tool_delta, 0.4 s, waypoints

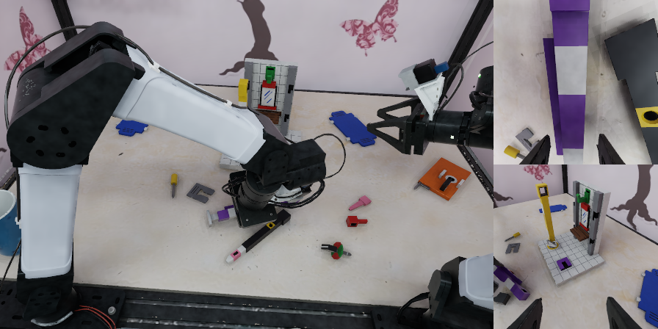R 266 350 497, -76 31 56, 59 0 80, 58. L 13 511 405, -13 91 39, 27 41 -87, 45. Camera 543, 2 69 72, 100 -3 0

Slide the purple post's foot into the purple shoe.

R500500500500500500501 L495501506500499501501
